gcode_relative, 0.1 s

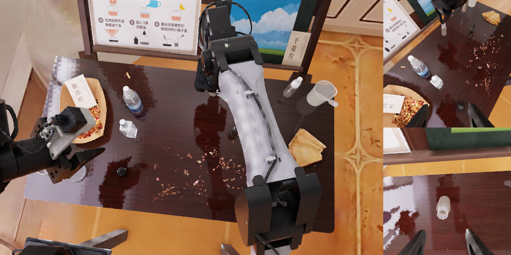R 464 -77 97, 22 1 -97, -3 -100 -2, 53. L 268 153 207, 46 -57 -68, -77 -64 1, 50. Camera 179 -53 760, 24 3 -97, 14 -99 0

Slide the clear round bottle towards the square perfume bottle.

T1 G91 G1 X1.2 Y0.6 Z-2.7 A-0.1 B-0.3 C0.2 S53.0
T2 G91 G1 X0.0 Y0.0 Z0.0 A0.0 B0.0 C0.0 S50.6
